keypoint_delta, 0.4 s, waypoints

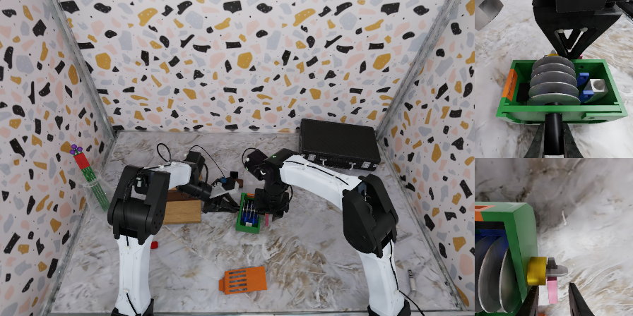R 119 782 453, -2 100 -4, 99 1 -12, 30. L 10 795 487, 85 51 -14, -15 -1 -99, 18. Camera 848, 2 75 66, 100 -3 0

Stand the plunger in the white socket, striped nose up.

R546442521498500501507499499 L500499501501502505499502496
